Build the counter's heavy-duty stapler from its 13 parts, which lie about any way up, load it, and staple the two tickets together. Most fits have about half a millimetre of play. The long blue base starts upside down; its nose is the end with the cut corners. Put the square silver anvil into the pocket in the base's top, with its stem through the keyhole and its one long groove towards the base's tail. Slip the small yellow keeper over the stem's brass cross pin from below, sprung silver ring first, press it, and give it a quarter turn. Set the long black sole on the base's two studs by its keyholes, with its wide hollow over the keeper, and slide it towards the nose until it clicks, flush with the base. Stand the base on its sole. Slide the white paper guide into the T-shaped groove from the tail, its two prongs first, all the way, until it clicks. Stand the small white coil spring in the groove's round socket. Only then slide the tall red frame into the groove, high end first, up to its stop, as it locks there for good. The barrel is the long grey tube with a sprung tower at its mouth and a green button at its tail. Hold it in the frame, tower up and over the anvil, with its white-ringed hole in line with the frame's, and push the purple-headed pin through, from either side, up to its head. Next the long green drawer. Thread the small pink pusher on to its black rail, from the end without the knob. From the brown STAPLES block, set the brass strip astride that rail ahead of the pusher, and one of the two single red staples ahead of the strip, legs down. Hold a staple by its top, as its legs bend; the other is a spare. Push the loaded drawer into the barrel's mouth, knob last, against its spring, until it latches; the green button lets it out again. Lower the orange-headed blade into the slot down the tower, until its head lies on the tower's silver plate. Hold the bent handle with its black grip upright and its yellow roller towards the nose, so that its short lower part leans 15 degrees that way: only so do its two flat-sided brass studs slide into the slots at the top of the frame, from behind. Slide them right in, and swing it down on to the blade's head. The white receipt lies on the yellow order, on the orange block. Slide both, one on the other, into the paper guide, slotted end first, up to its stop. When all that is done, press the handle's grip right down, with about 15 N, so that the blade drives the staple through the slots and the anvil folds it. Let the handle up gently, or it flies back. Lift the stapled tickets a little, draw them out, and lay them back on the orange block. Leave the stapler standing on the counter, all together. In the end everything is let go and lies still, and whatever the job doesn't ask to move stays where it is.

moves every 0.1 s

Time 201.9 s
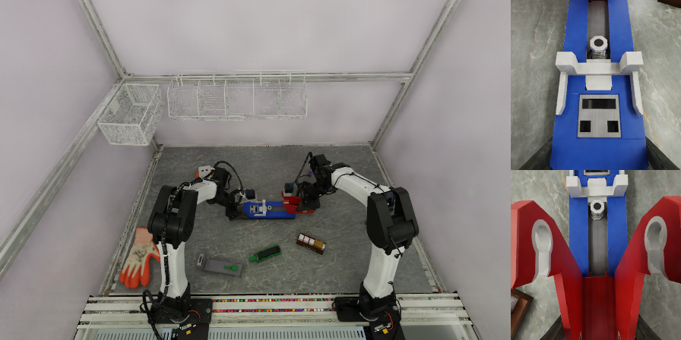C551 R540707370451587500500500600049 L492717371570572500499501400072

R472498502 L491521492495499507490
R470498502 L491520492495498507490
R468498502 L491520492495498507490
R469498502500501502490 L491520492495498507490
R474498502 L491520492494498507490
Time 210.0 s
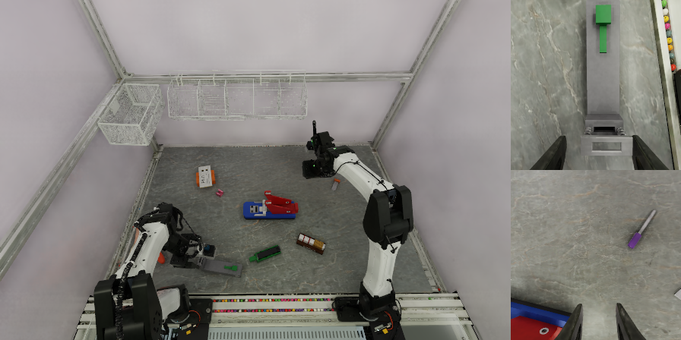C551 R553694401483590540598512515032 L450707318540592495482502402059

R521511535506532501500 L499505494
R521513535506532501500 L499505493498500502500
R520514534506532500500 L499505492497500502500
R519515533507532500500 L499505491497500502500
R515507527507525500500 L499504493498501502500
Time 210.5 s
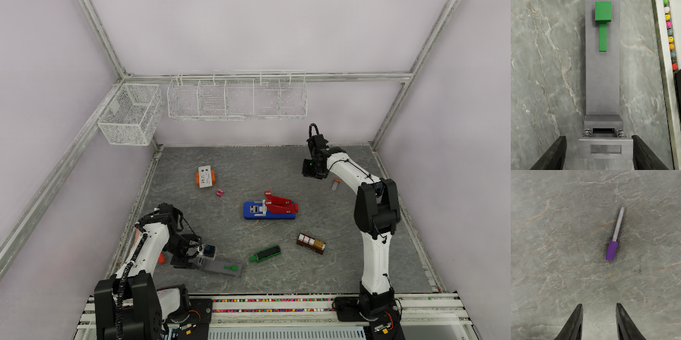C551 R558705409497591540598512482032 L450708317539592494483501402059

R513506524507522500500 L499502495
R512505523508520500500 L499500497
R511505523508519500500
R510503519507515499500
R509501518507511499500 L501500498
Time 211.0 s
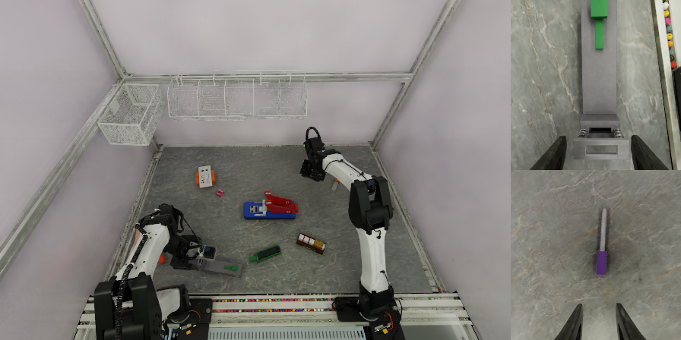C551 R560712412503592540593512465032 L450708317538592494482501402059

R507498518508508498500
R507497519508507498500
R507498518507506498500
R507499517507505498500
R507499516506504498500
